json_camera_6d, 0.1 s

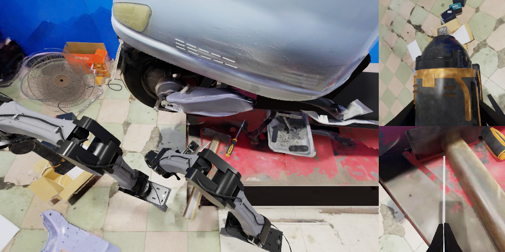R 14 147 839, 54 -12 83, 70 61 -37, 3. L -573 42 613, -51 29 81, 75 -32 58, 65. Camera 812, 0 -51 -86
{"right": {"position": [0.014, 0.147, 0.839], "rotation": [0.458, -0.784, -0.419, 0.703, 0.608, -0.370], "gripper": 0.003}, "left": {"position": [-0.573, 0.042, 0.613], "rotation": [-0.427, -0.903, 0.055, 0.750, -0.320, 0.579], "gripper": 0.065}}

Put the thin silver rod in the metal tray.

{"right": {"position": [0.002, 0.133, 0.806], "rotation": [0.468, -0.785, -0.406, 0.703, 0.609, -0.368], "gripper": 0.000}, "left": {"position": [-0.580, 0.037, 0.610], "rotation": [-0.412, -0.910, 0.038, 0.737, -0.309, 0.601], "gripper": 0.024}}
